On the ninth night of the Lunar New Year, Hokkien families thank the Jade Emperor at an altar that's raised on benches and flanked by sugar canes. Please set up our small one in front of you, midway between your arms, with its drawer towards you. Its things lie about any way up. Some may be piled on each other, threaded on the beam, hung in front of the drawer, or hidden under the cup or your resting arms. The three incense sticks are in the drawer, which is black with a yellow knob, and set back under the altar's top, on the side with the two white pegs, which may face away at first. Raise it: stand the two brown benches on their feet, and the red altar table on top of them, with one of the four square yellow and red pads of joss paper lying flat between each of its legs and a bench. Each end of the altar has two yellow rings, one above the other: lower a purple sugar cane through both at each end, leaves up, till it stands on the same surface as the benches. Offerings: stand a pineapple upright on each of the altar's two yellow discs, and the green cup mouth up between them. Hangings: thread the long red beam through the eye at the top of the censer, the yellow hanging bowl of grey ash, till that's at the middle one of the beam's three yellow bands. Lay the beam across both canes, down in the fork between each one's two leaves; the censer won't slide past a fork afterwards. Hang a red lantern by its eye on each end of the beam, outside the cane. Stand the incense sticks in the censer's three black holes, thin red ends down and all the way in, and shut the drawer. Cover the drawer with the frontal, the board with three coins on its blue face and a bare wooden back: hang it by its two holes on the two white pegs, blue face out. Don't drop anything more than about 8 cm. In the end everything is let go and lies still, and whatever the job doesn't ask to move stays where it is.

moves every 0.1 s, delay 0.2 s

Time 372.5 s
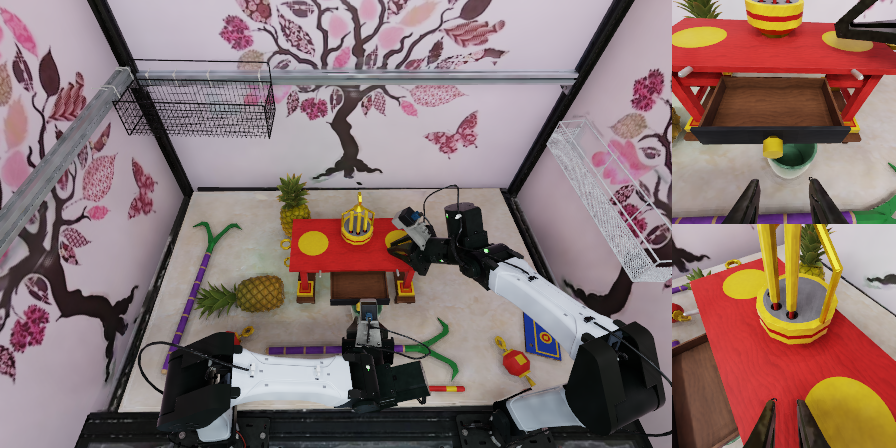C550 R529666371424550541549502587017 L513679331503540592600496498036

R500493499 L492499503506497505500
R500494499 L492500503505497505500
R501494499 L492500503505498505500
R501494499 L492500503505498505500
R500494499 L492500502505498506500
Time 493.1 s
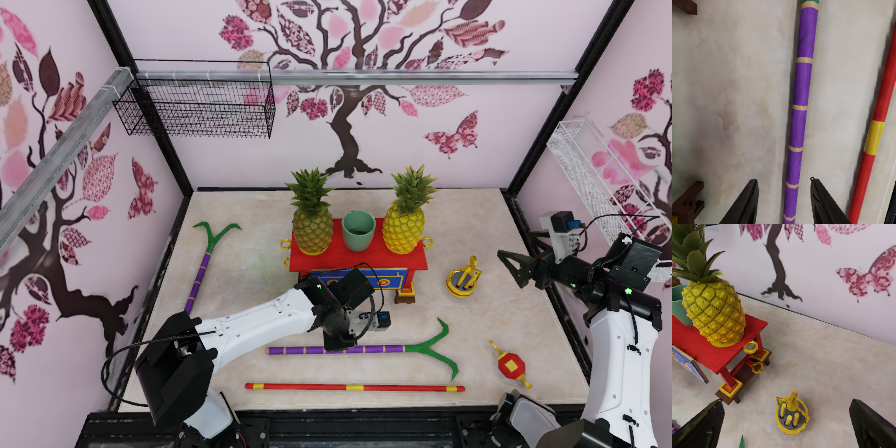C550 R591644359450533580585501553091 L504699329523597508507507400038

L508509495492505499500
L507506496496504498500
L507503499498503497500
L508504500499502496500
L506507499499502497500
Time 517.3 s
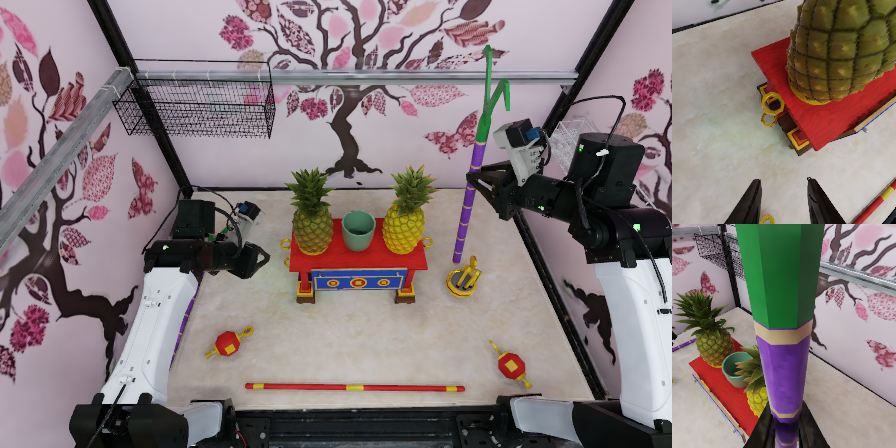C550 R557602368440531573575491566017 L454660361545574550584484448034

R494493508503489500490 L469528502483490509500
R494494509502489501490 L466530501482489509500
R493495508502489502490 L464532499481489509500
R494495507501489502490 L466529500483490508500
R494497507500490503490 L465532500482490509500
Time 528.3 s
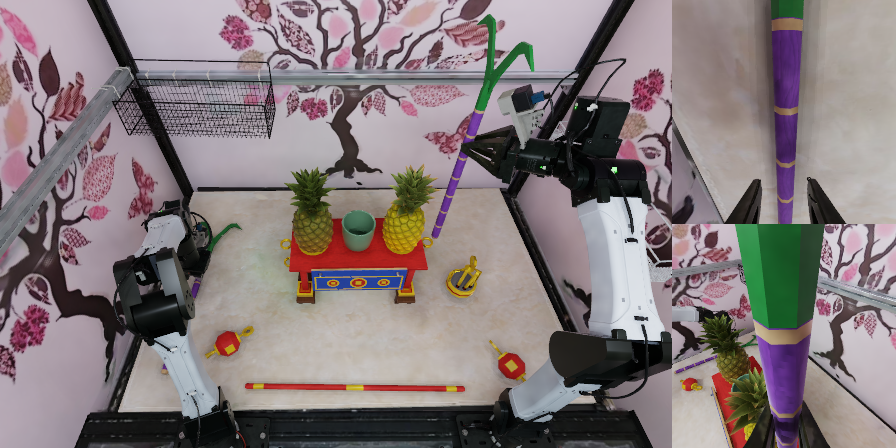C550 R556598382419521554556502583017 L398710374489599500599511494034

R496504501 L498514498
R495504500 L498514498
R495504501 L498515497
R496506502501500500490 L498515496
R497506502 L498512497
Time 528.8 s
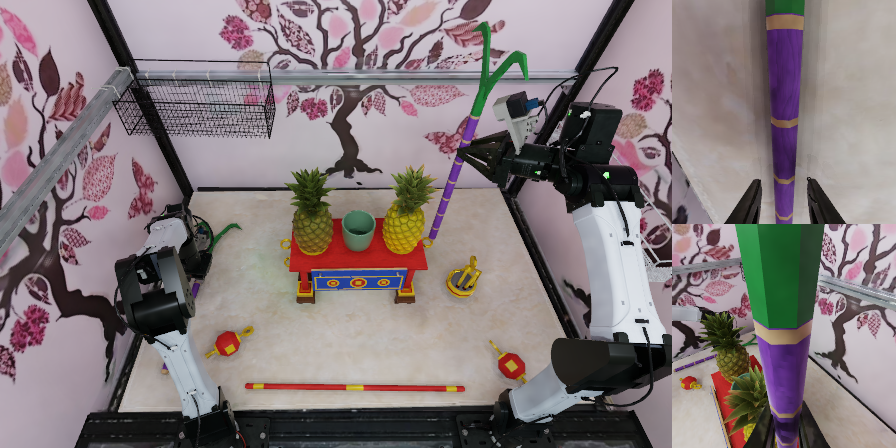C550 R555600382418520553555501584017 L398713374489599500599511494034

R498505502 L498511497
R497503502 L498510497
R498502501 L498509496
R498501501 L499509495
R499501502 L499508495
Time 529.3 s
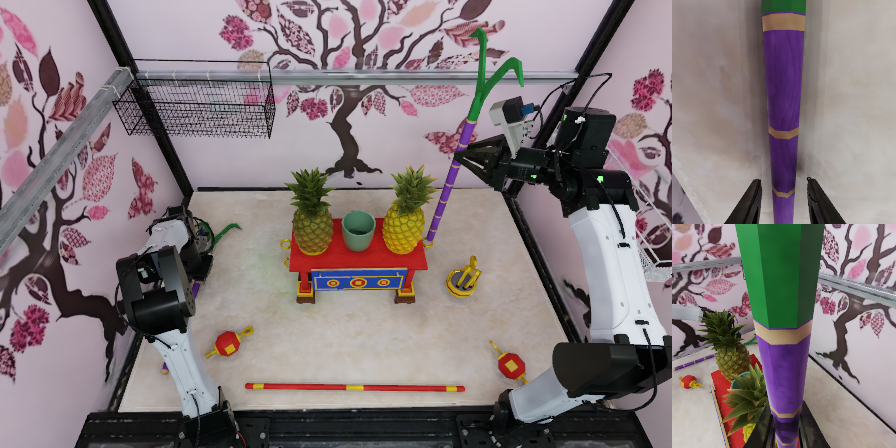C550 R554602382418520553554501584017 L397715375488599500599512494034

R499501502 L499508494
R499501502 L499507495
R499501502 L499507495
R499502502 L499507495
R499502502 L498507495
R499501502 L499507495
R499501502 L499507495
R499501502 L499507495
R499501502 L499507495
R499501502 L499507495
R499501502 L498506496
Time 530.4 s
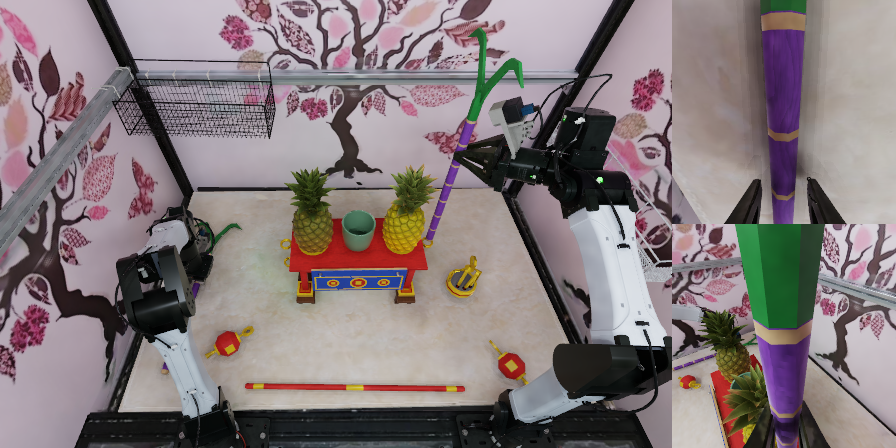C550 R554602382417520553554500584017 L397715375488599500599512494034

R500501502 L498503498
R501501502 L499501499
hold
hold
hold
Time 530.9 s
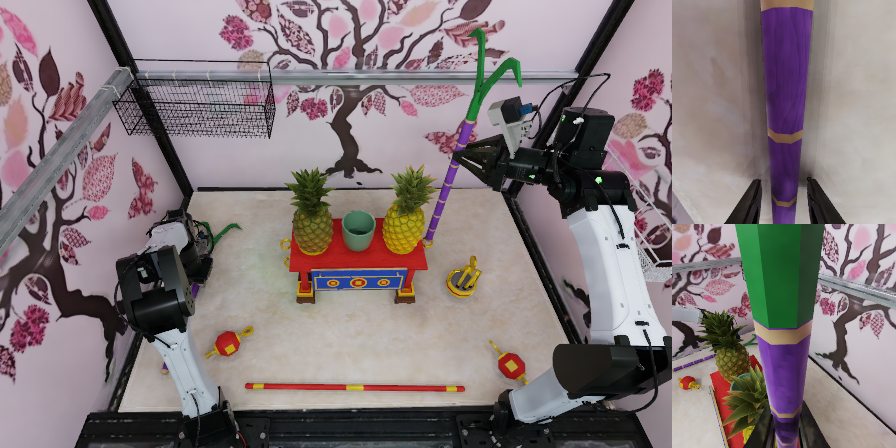C550 R553602382418520553555501584017 L397717373489599499599511494034

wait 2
R500503501
R500505501
R500506500
R500505499
R500504499
R500503499
R500503499
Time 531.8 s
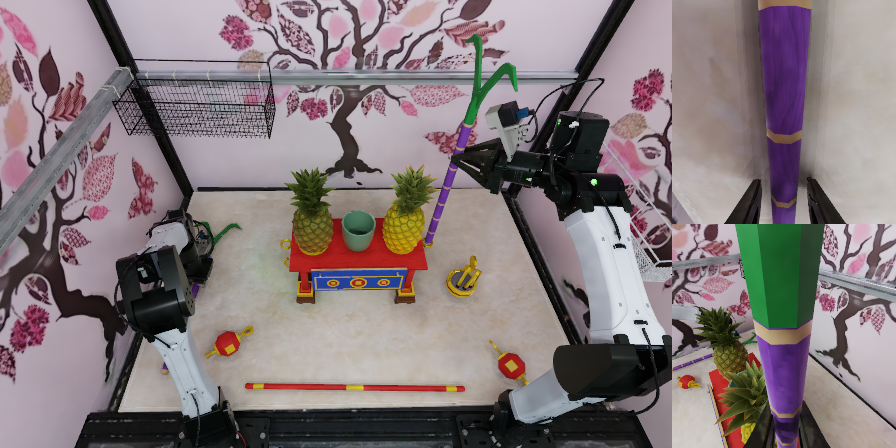C550 R554605383418521554555502583017 L397717373489599499599511494034

R500504499
R499507499
R500509499
R500513499
R500515499
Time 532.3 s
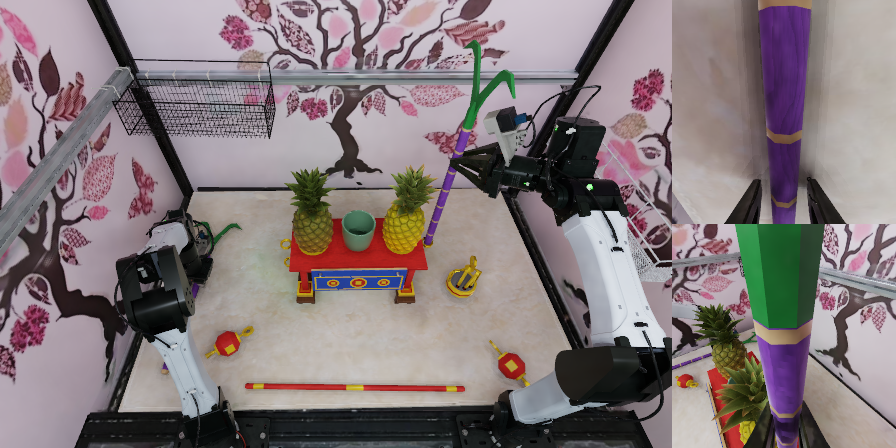C550 R554608383418520554555502583017 L397717373489599499599511494034

R499517499
R499516500
R499516500
R499514500
R499509499
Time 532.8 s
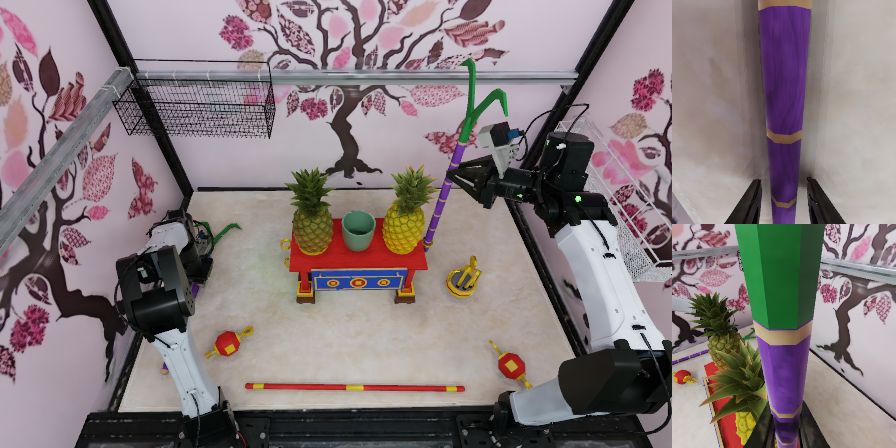C550 R554616382418521554555502583017 L397717373489599499599511494034

R499506499
R499505499
R499506499
R499506499
R499505499
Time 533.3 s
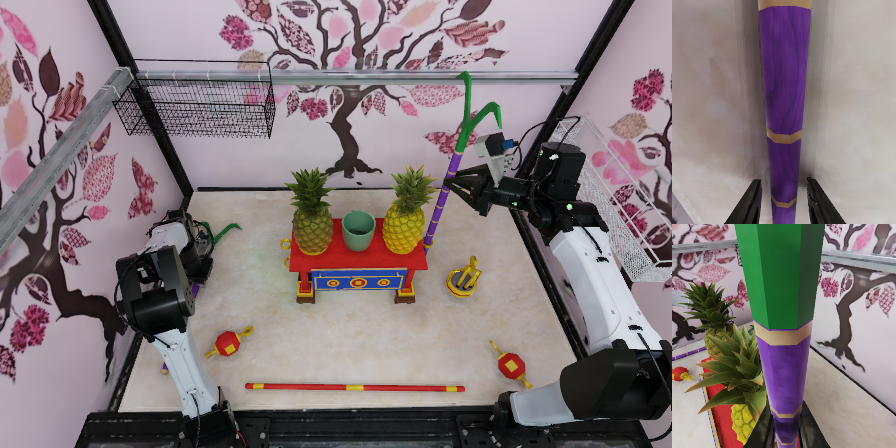C550 R554620383418521554555502583017 L397717373489599499599511494034

R499504499
R499501498
R499499498
R499498498
R499498499
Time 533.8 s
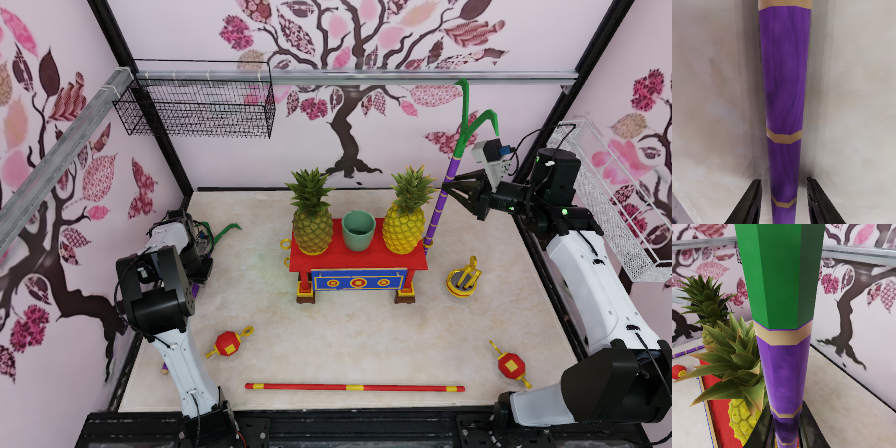C550 R554623383418521554555502583017 L397717373489599499599511494034

R499498499
R499498499
R499498499
R499498499
R499499499
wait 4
R499501499
R500503499
R500505500
R500507501
R500508501
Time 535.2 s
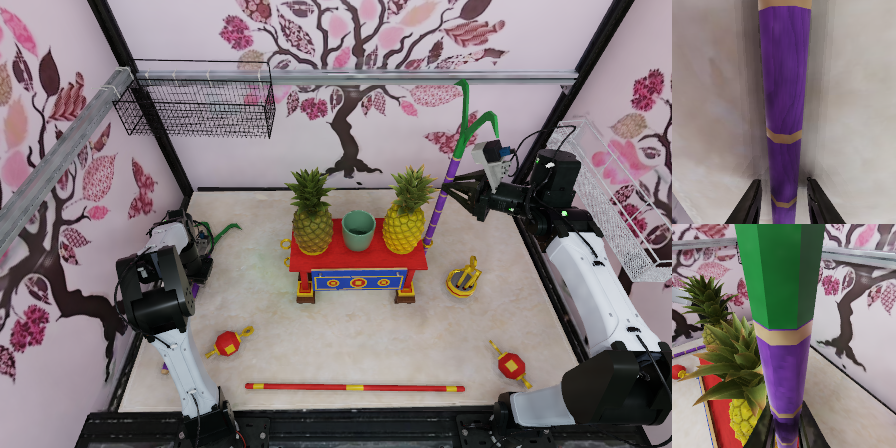C550 R553623382418520554555501583017 L397717373489599499599511494034

R500508500
R500507500
R500506500
R500507500
R500508500
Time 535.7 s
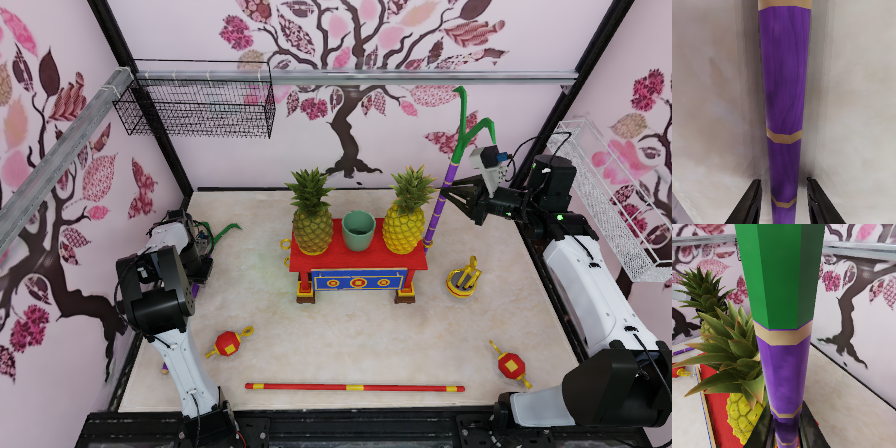C550 R553627382418520554555501583017 L397717373489599499599511494034

R500511500
R500512501
R500513501
R500513501
R500513501
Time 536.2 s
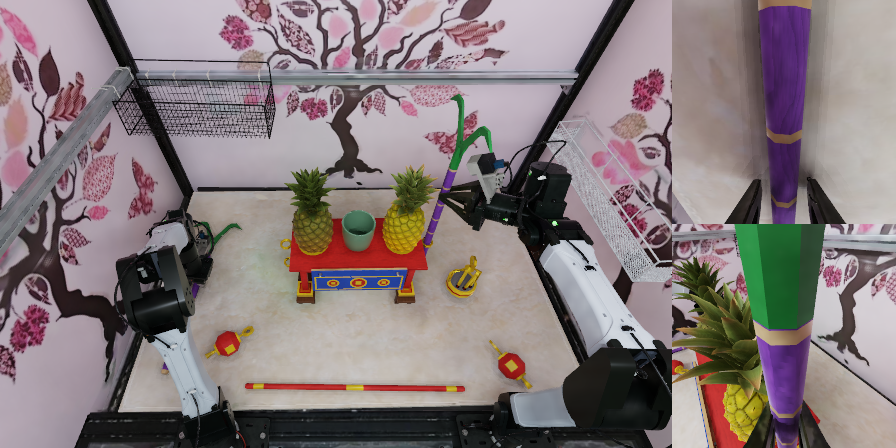C550 R553631382418521554555502583017 L397717373489599499599511494034

R500512500
R500512500
R500512500
R500512501
R500513501
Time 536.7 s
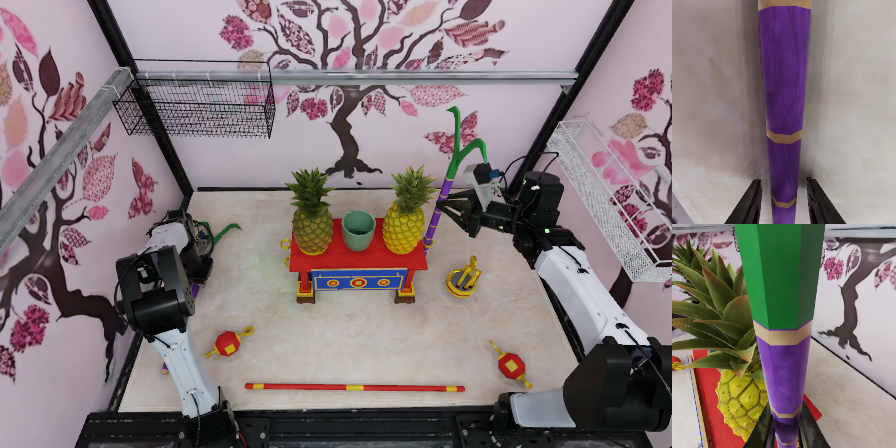C550 R554637382418521554555501583017 L397717373489599499599511494034

R499513501
R499513501
R500513501
R500513502500500500490
R500510502
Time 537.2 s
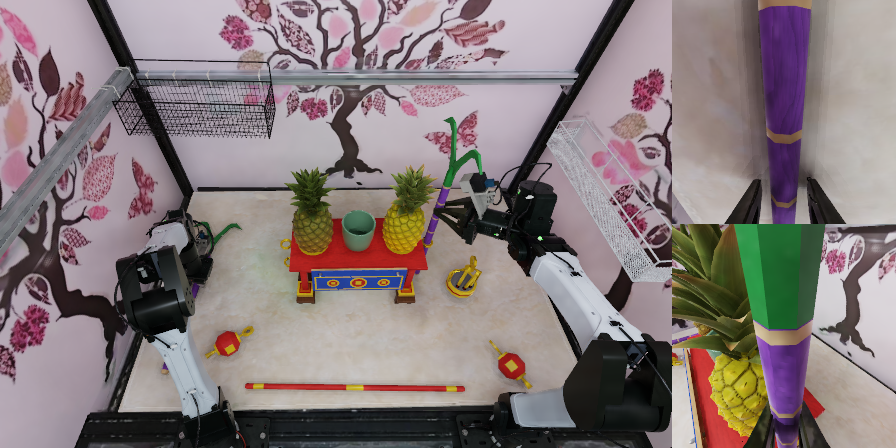C550 R553643382418520554555501584017 L397717373489599499599511494034

R500509502
R500509502
R500512502
R500510502
R500511502
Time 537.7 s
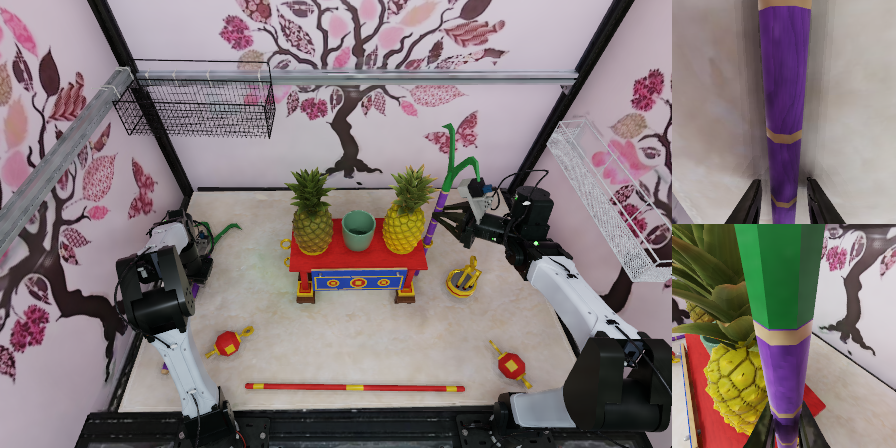C550 R553646382418520554555500584017 L397717373489599499599511494034

R500511503
R500511503
R500508503
R501507503
R501507503
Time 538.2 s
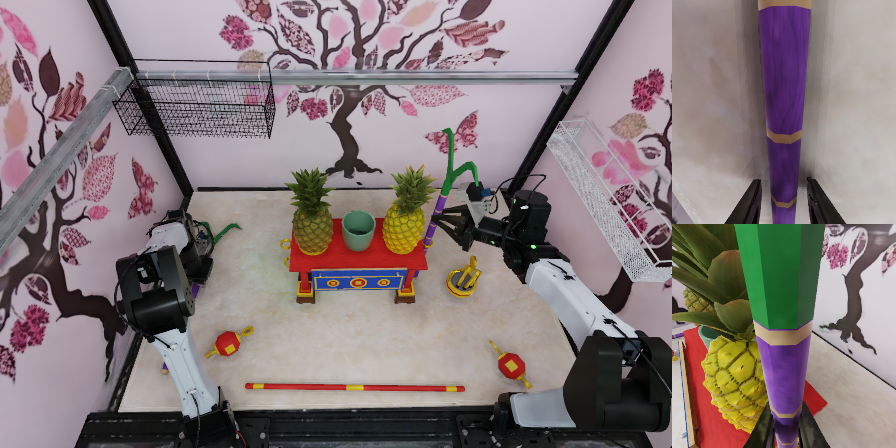C550 R553647382418520554555500584017 L397717373489599499599511494034

R500507503
R500507503
R500506503
R501506503
R500506503
R500506503
R501506503
R501506503
R501506503
R501506503
R500506503
R500506503
R500506503
R500505503
R500505503
R500505502
R500505502
R501505502
R500505502
R500505502
R500505502 L500500500500500500466
R500505502 L500500500500500500466
R500505502 L500500500501500500484
R501504502 L500500500500500500484
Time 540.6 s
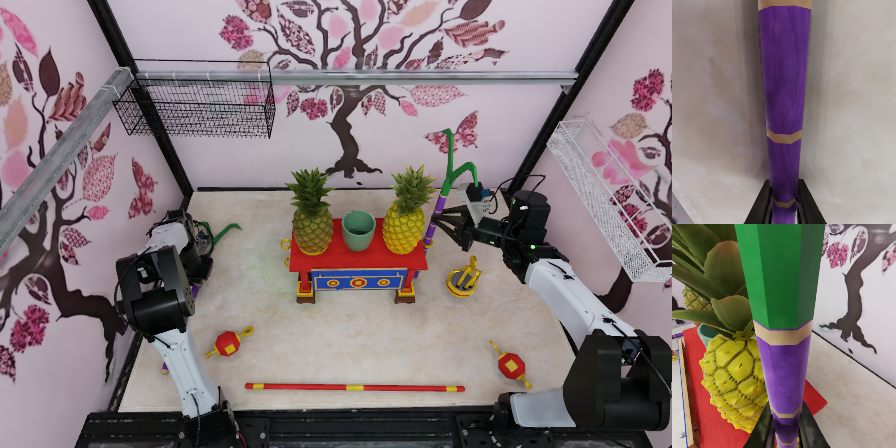C550 R553648382418520554555500584017 L397717373489599499599511494017

R500503502 L500500500500500500484
hold
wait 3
R500501500499500500534
R500501500499500500534
R500500500499500500526
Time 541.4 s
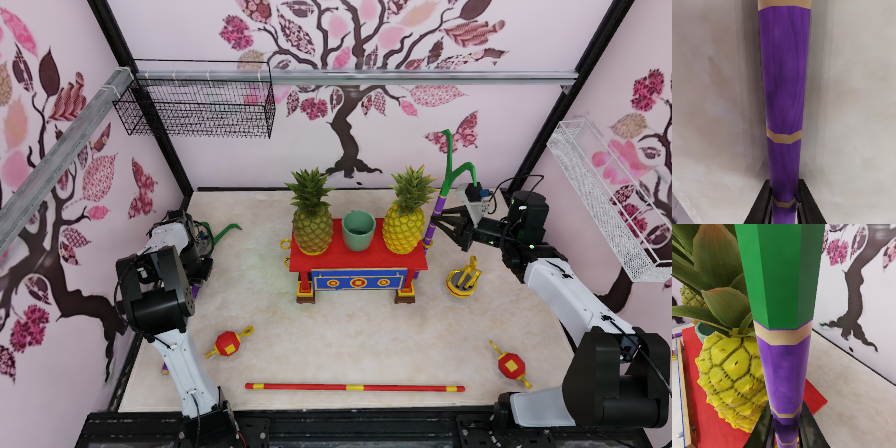C550 R553649382418520554555501584024 L397717373489599499599511494017

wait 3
R501500499 L500496501
L500491501
R503500498 L500480501
R505499496 L500470502
R509497494 L501459503504500499490
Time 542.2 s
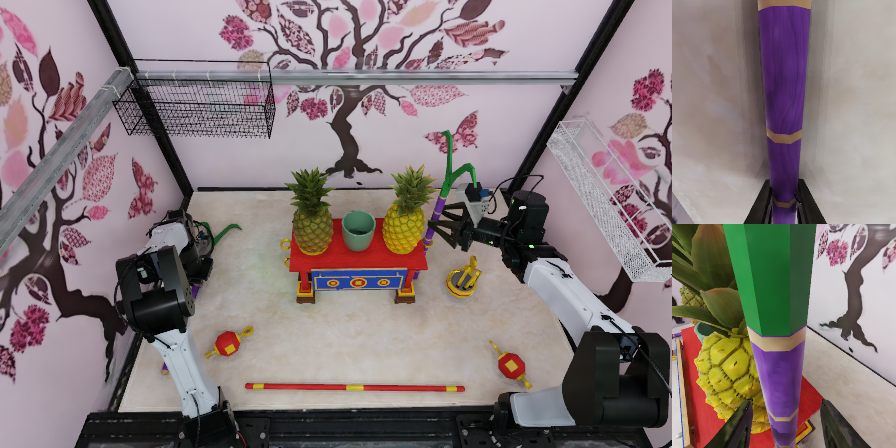C550 R553649382418520554555501584050 L397716373489599498599511493017

R511496491 L504453502506499499490
R515493488 L509449499509498496490
R517490485 L513448498511497494490
R514488484 L513456499511497494490
R516487481 L515457500513496493490
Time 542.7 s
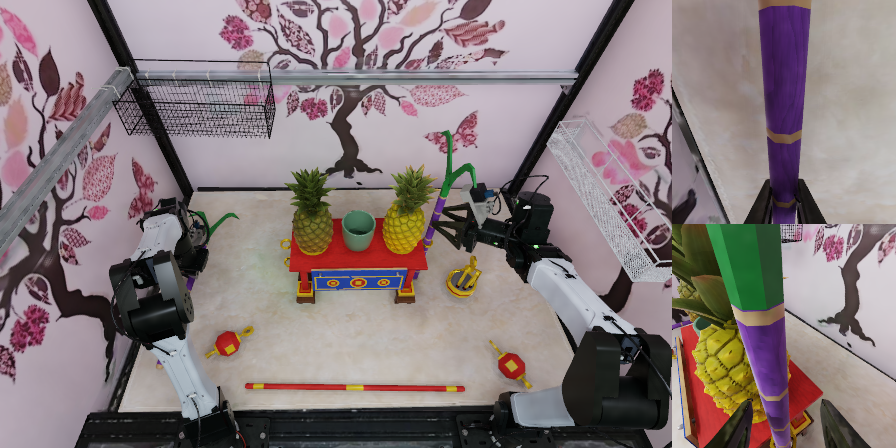C550 R557649381419521554556503583050 L399702373491600504599509495017

R518486478501499499500 L516456501515496492490
R518485479 L516461501514496492490
R524485476499504498500 L517460500515497491490
R529488473498508498500 L520461500515498490490
R529492473497509498500 L519466500514498490490
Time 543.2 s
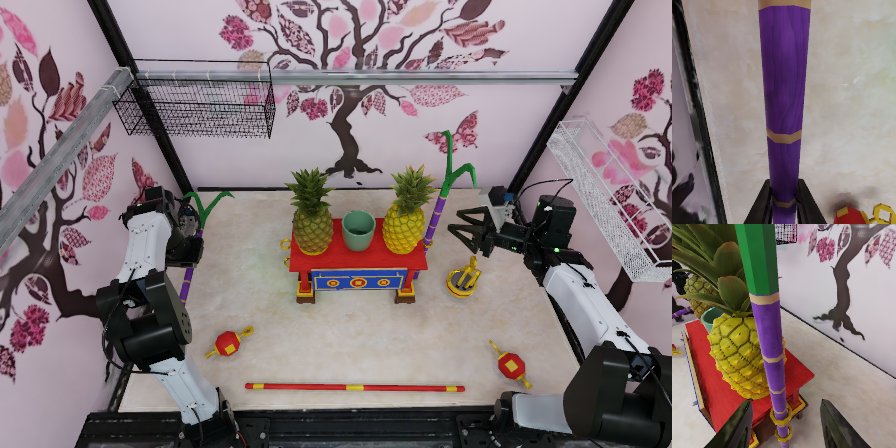C550 R565646377421522557558502581050 L403686372498598520600502499017

R530496471496512497500 L521465501515499490490
R531504471493514497500 L522464501516499490490
R530508473492514497500 L521467502516500490490
R528510474492514497500 L522463504518501490490
R526511476492513497500 L523460507520503490490
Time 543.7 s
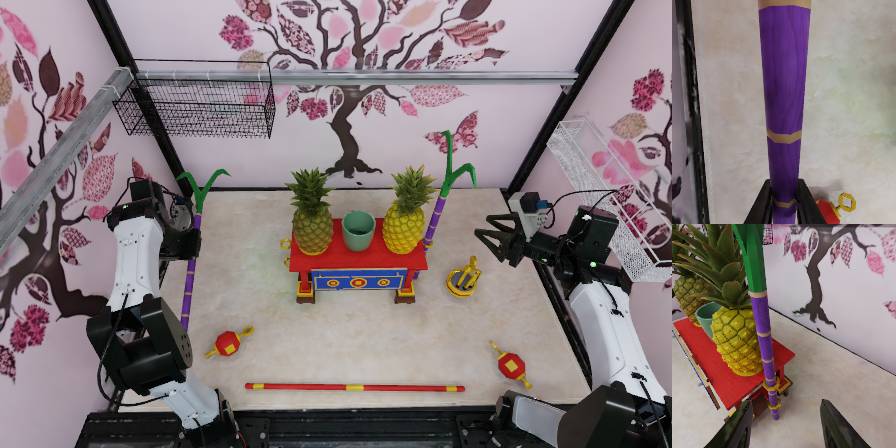C550 R579642368433525570572499569050 L410672371507593537600493499017

R521511479493511498500 L520464510518503492490
R517510481494510498500 L521462512520505493490
R514509482494509498500 L523460514521507493490
R511508484495507498500 L521465514519507494490
R508506488496505499500 L523461514520509494490
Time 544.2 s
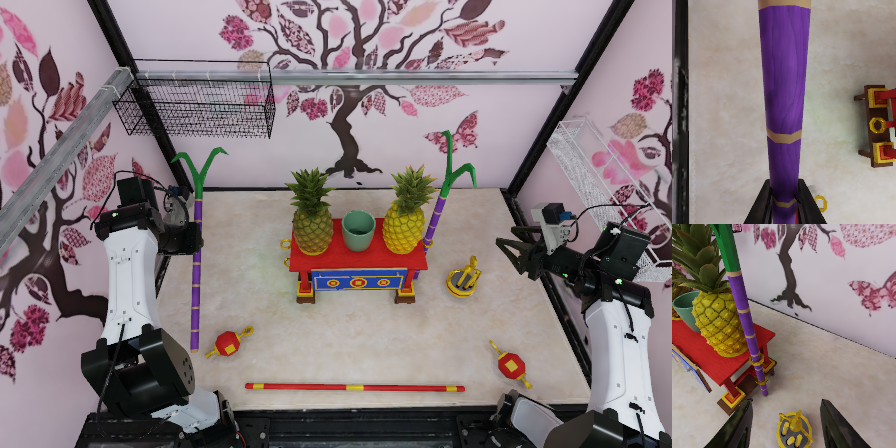C550 R588642362445531578582500558050 L417660371516583553599485494017

R505505491497503500500 L526459515522511494490
R503504493 L523465515519510495490
R502503494 L526460515521512495490
R500502494 L528457516522514495490
R500502494 L523464514519512496490
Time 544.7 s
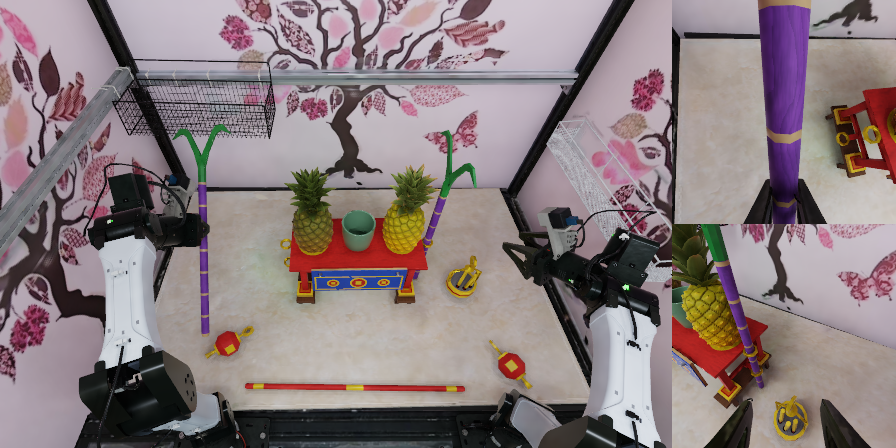C550 R590643361449533579584500554050 L423650373525572564597482484017

R500502494 L526458514522513496490
R500502494 L528452514524515496490
R500502494 L524459512521513497490
R500502494 L526456511522514497490
R500502495 L528453511524516497490
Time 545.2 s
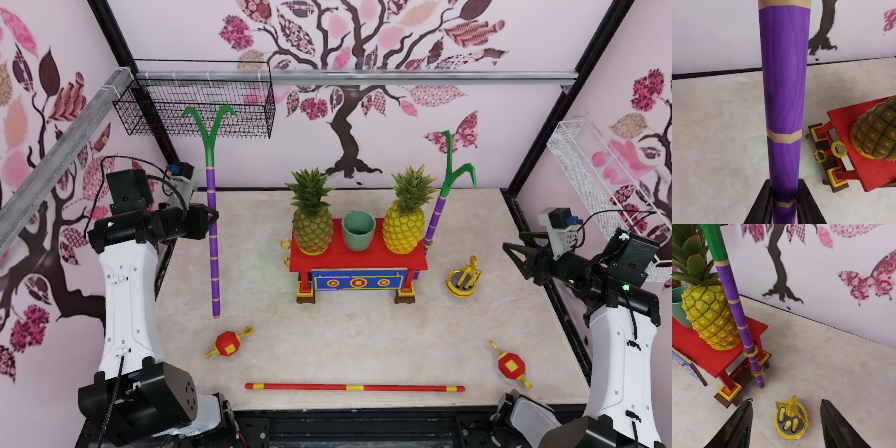C550 R590643361449533579584500554050 L431639376538557572592480467017

R499502496 L533447511527518497490
R500502498 L535443509529520497490
R500502499 L536441507530521497490
L537440505530522497490
L538440504529523497490
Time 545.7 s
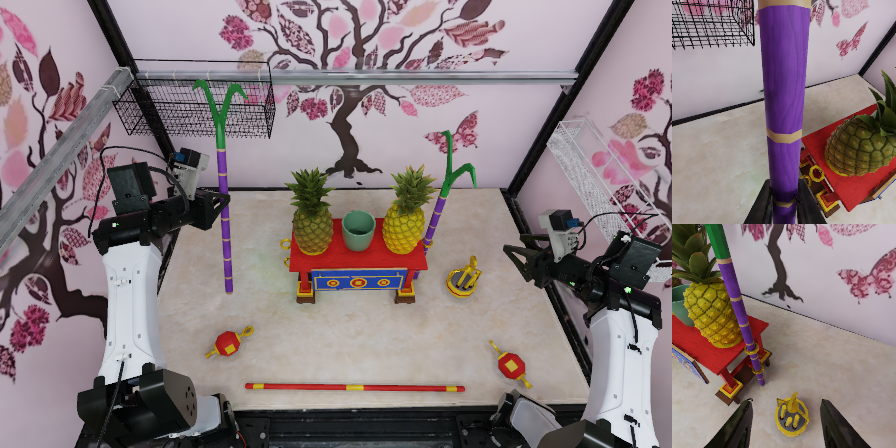C550 R590643359449533580584500554050 L440628379553539575584485448017

L539441503528523497490
L529452503523518498490
L527458503520517497490
L525464503517516496490
L525466502516516496490
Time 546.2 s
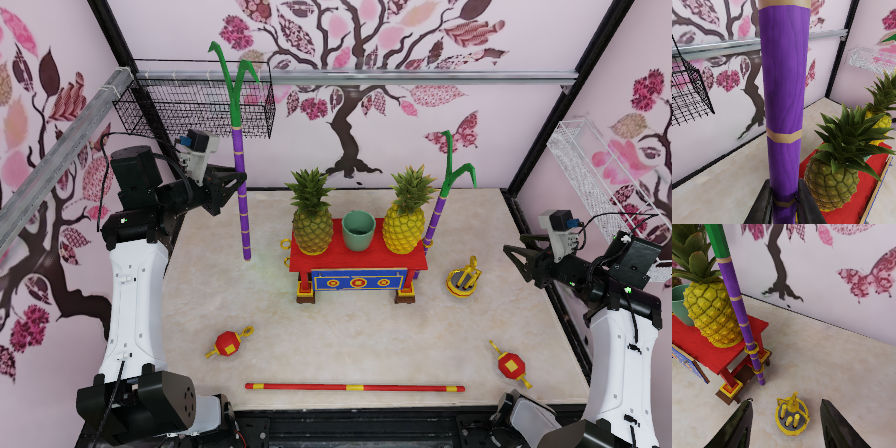C550 R590643359449533579584500554050 L451614381569521570572496431017

L524468500514515496490
L521470499512513496490
L519472498511512496490
L516475498509511497490
L513479499508509498490
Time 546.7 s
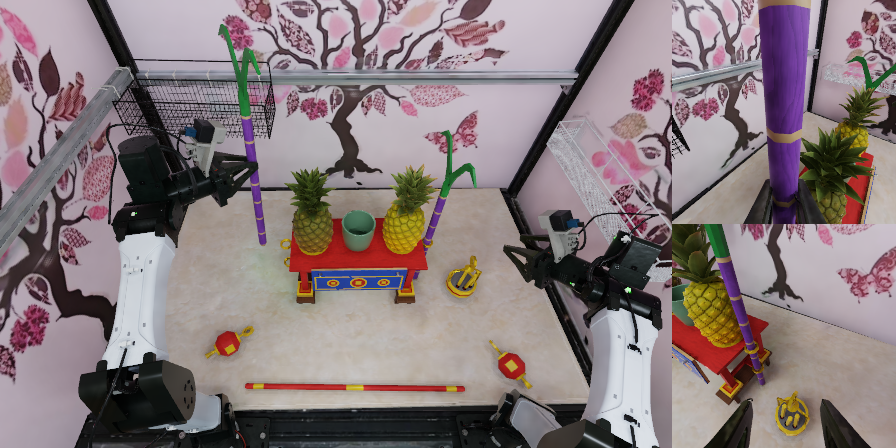C550 R590644359449534579584501554050 L458608381579510560561499421017

L512481499507508498490
L512483499506508497490
L513483499506508497490
L511485499506506498490
L509486499505505498490
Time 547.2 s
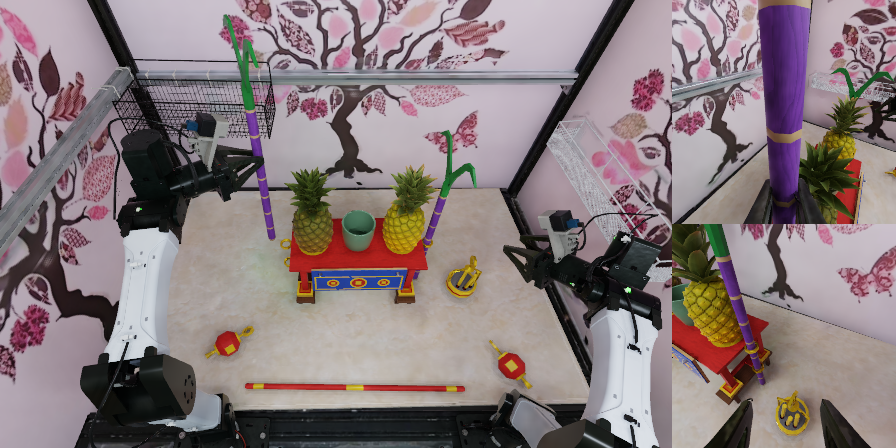C550 R590644359449534579584501554050 L462604381584506554554498416017

L507487498504504498490
L506489499504504499490
L505490499505503499490
L505490500505503500490
L505491500505503500490
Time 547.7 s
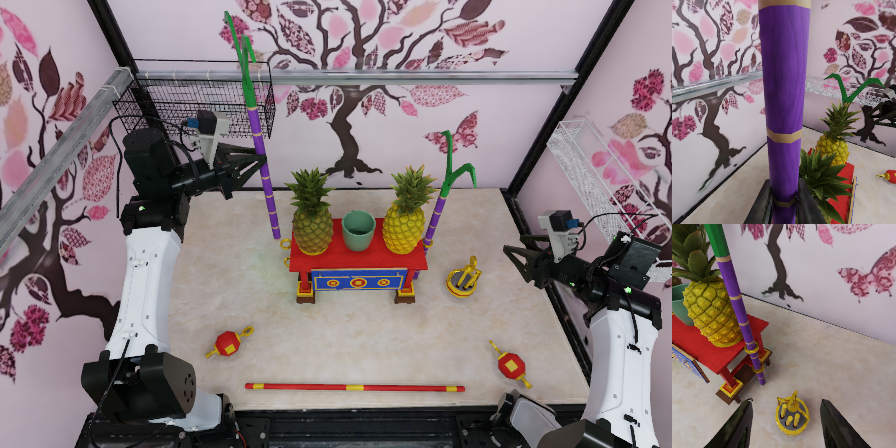C550 R590644359449534579584501554050 L463603381586504552552496415017

L505491500505503500490
L505491500505503500490
L505491501505502500490
L505491501505502500490
L504492501505502501490
L504492501506502501490
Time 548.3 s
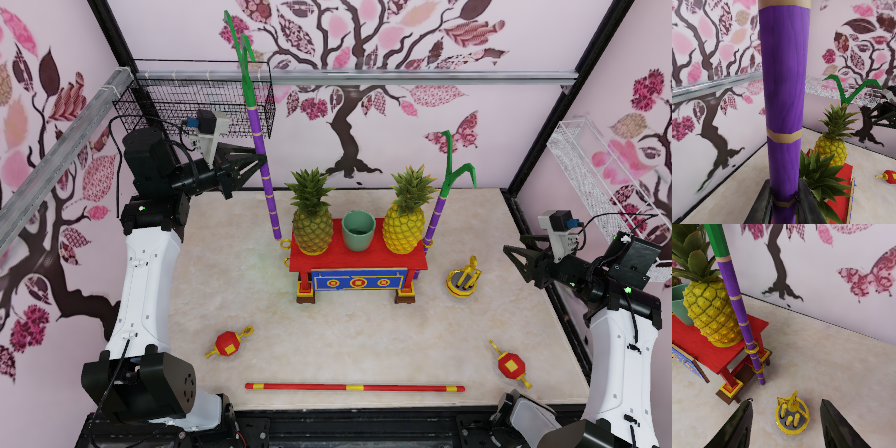C550 R590644359449534579584501554050 L463603380586504551551495414017

L504491501506502501490
L504491501505502500490
L504492501505502500490
L504492501506502501490
L504494501506502501490
L505496501506502501490
L506499501505502501490
L507503500505503501490
L507506500505502501490
L507506500506502501490
L508503498507502501490
L508498496508502501490
L506494495509501501490
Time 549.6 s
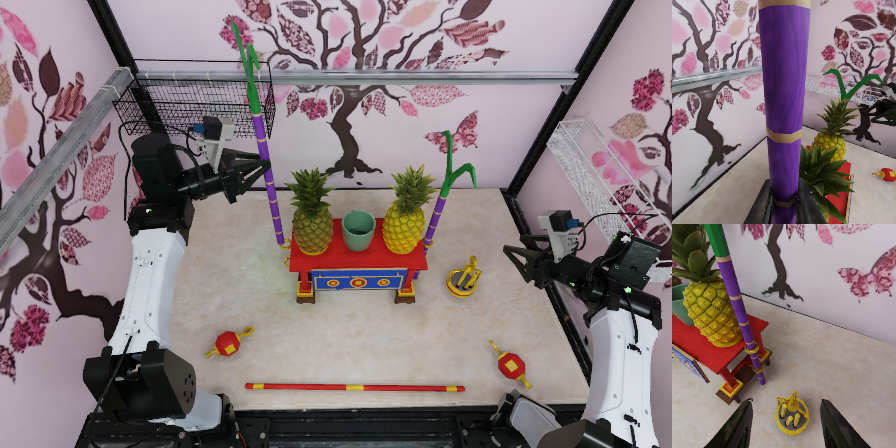C550 R590644359449534579584501554050 L465609382587505550550492414017

L506493496509501501490
L506495496508501501490
L506495497508501501490
L506496497507501501490
L505495497507501501490
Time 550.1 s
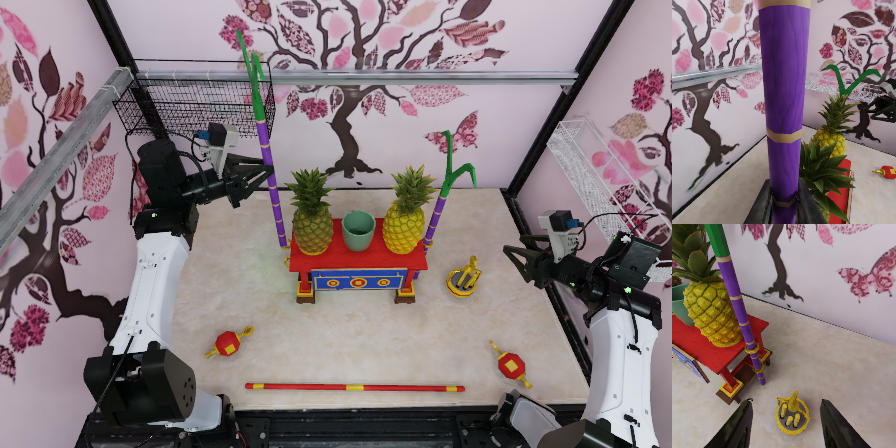C550 R590644359449534579584501554050 L466611381587504549549494413017

L505493496508501501490
L505493497507501501490
L504493497507501501490
L504493498506501501490
L504493498506501501490
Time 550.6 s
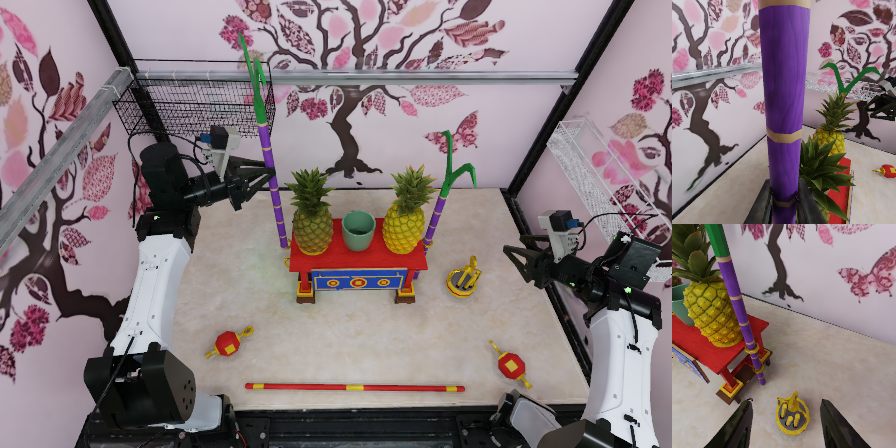C550 R590644359449534579584501554050 L466611381587504548549495413017

L504493498506501501490
L504493498506500501490
L504493498506500501490
L503493498506500501490
L502494498506500500490
L502494499505500500490
L502494499505500500490
L501493499504500500490
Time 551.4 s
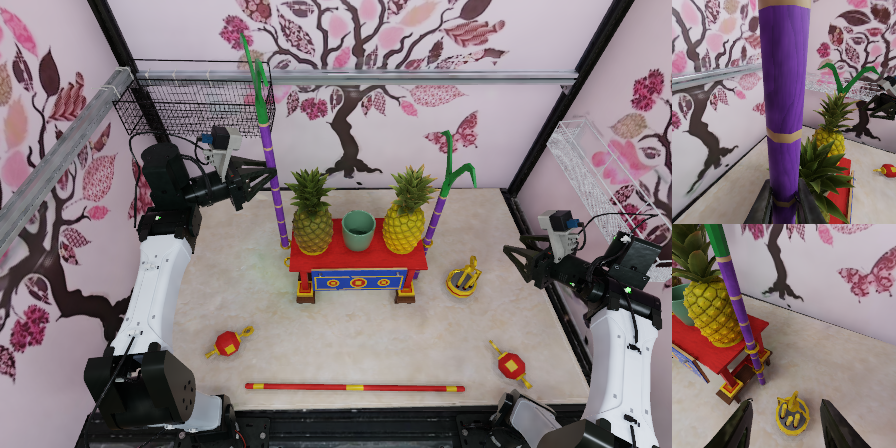C550 R590644359449534579584501554050 L467611380588503548548496412017

L501494499504500500490
L502494498504500500490
L502494499503500500490
L501494499503500500490
L502494498503500500490
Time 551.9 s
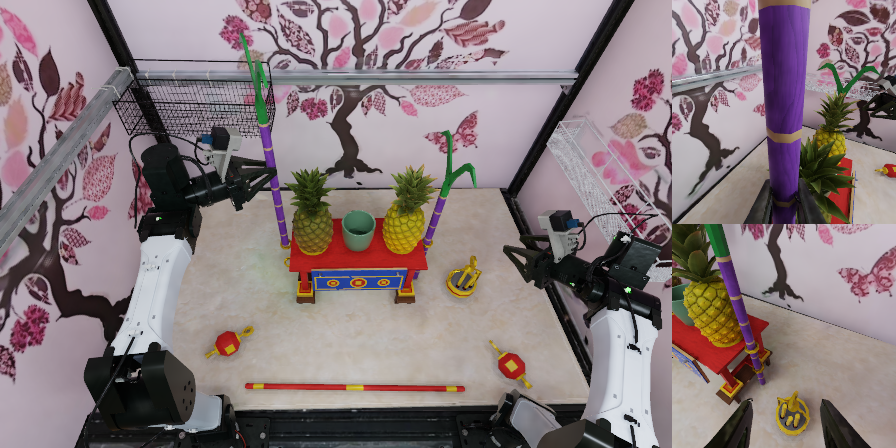C550 R590644359449534579584501554050 L467611380588503548548497412017

L502494498503500500490
L502492498505500501490
L503489497506501501490
L503489497506501501490
L503489497506501500490
L502492498504500500490
L501495499503500500490
L501496499
L502496499
L501496499
L501495499
L502495498
L501496499
L501496499
L502496499
L501496499
L501496499
L502496498
L501495499
L501496499
L502496499
L501495499
L501496499
L502496498
L502495498
L501495499
L501496499
L502496498
L501496499
L502496499
L502496499
L501496499
L502495498
L502495498
L501496499
L501495499
L501495499
L501495499
L501495499
L501495499
L501495499
L501495499
L501496499
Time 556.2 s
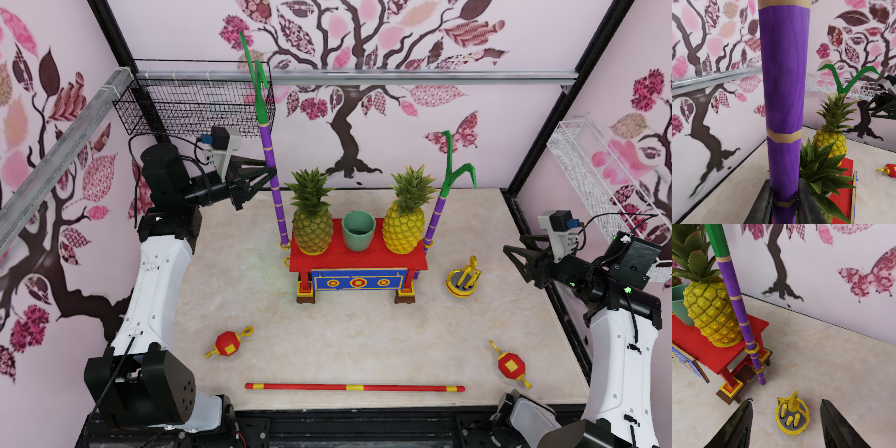C550 R590644359449534579584501554050 L467611380588502548548499412017

L501497499
L501498499
L501498499
hold
hold
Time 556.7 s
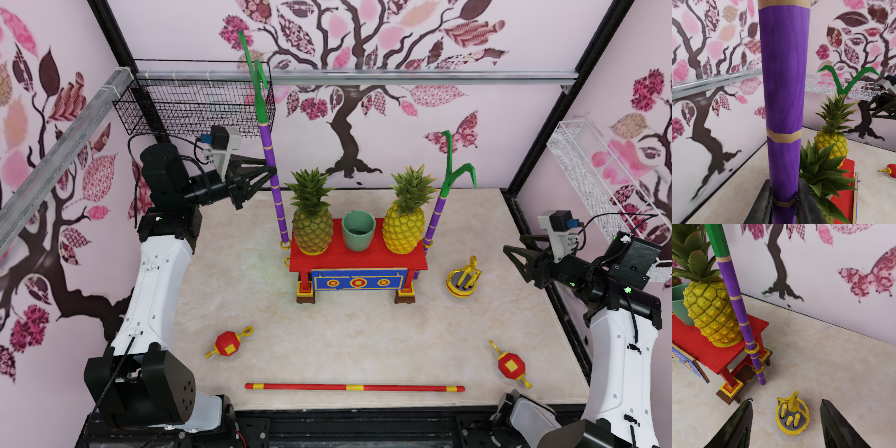C550 R590644359449534579584501554050 L467610380588502548548500412017

hold
L500501499
L500503500
L500505500
L500509500
L500511500
L500511500
L500510500
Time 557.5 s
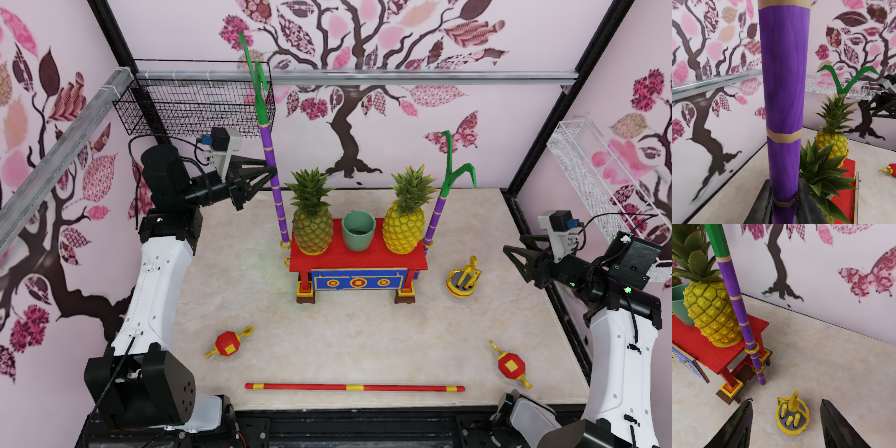C550 R590644359449534579584501554050 L467611380588501548548501412017

L500510500
L500515500
L500519500
L500524501
L500523501
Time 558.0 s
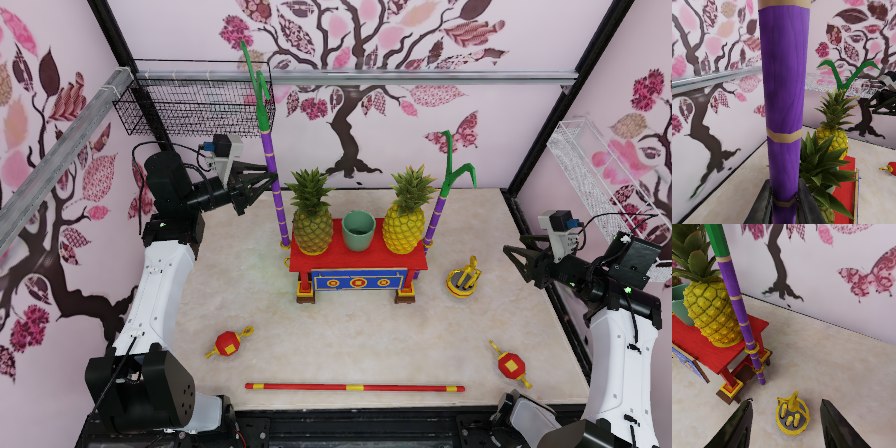C550 R590644359449534579584501554050 L467615380588502548548500412017

L500521500
L500519499
L500513499
L500511499
L500510500
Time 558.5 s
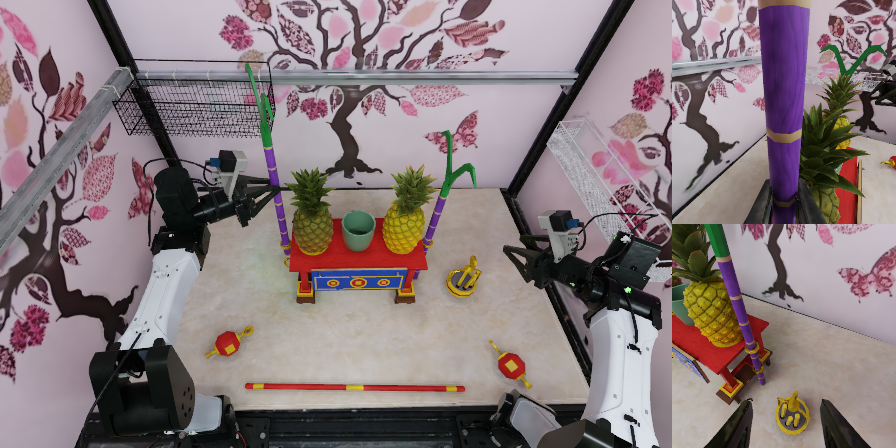C550 R590644359449534579584501554050 L467624380588502548548499412017

L500512500
L500512500
L500509500
L500509500
L500510500
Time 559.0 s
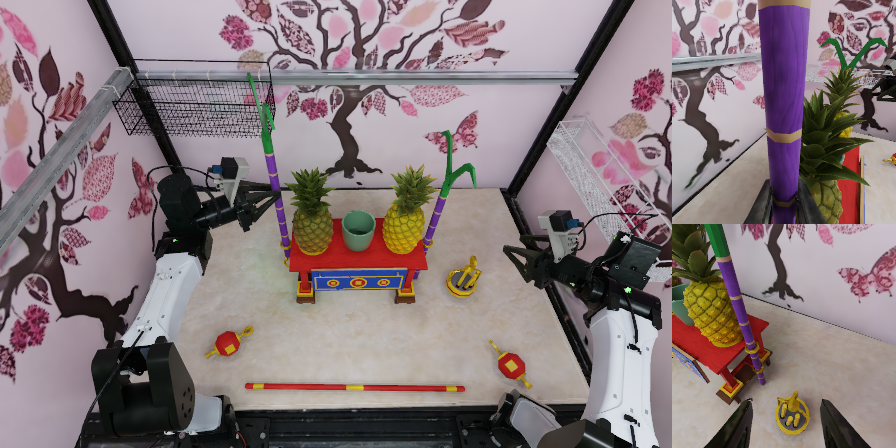C550 R590644359449534579584501554050 L467627380588502548548500412017

L500510500
L500508500
L500505500
L500505500
L500505500
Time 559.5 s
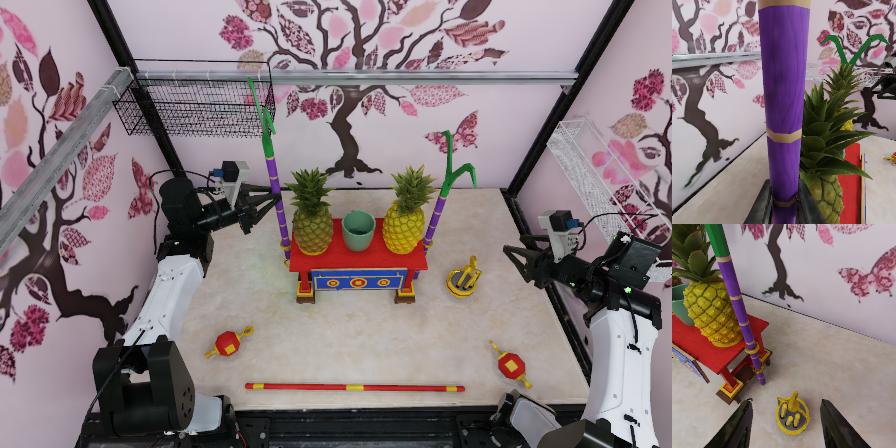C550 R590644359449534579584501554050 L467628380588501548548500412017

L500505500
L500505500
L500505500
L500504500
L500502500
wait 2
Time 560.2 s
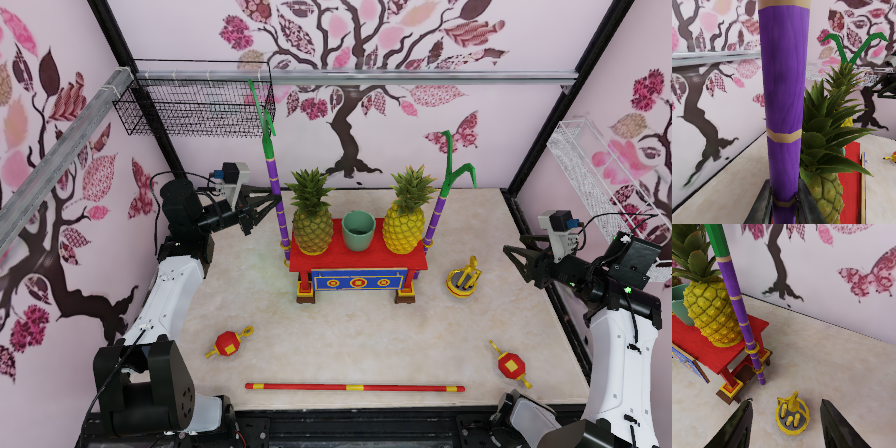C550 R590644359449534579584501554050 L467629380588501548548500412017

L500503500
L500505500
L500507500
L500508500
L500507500
L500507501
L500507501
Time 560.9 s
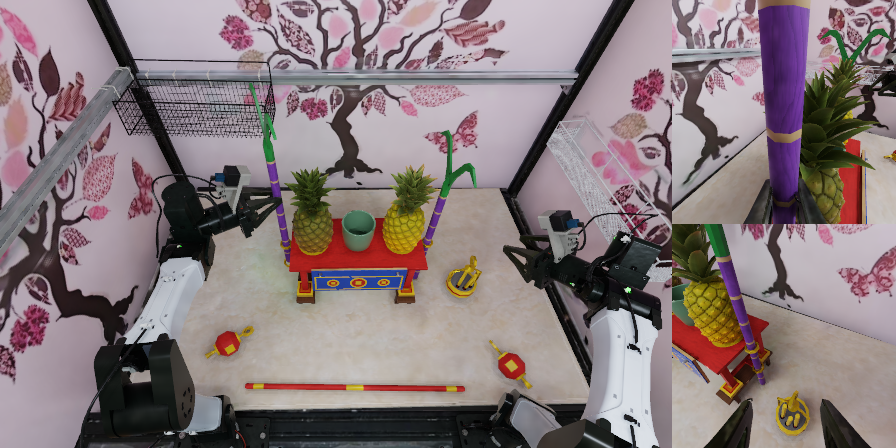C550 R590644359449534579584501554050 L467632380588502548548500412017

L500508501
L500510501
L500511501
L500513502
L500515502
